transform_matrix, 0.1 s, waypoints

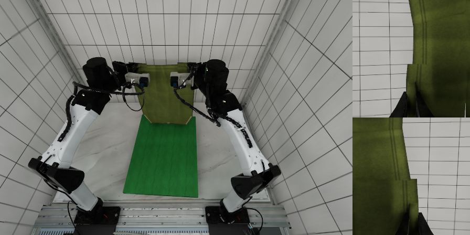R 458 -122 524, 93 37 -3, 3 2 100, 11. L 476 106 511, 88 -47 -7, -6 3 -100, 11. Camera -108 -66 886, 63 0 -78, 0 -100 0
right matrix: -0.375 0.029 0.926 0.458 0.927 0.021 0.375 -0.122 -0.009 0.999 -0.035 0.524; gripper: 0.011
left matrix: -0.468 -0.059 0.882 0.476 -0.884 0.034 -0.466 0.106 -0.002 -0.998 -0.068 0.511; gripper: 0.011

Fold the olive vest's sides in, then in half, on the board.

right matrix: -0.381 0.035 0.924 0.450 0.925 0.008 0.381 -0.122 0.006 0.999 -0.036 0.522; gripper: 0.000
left matrix: -0.472 -0.030 0.881 0.462 -0.882 0.007 -0.472 0.106 0.008 -1.000 -0.030 0.525; gripper: 0.000
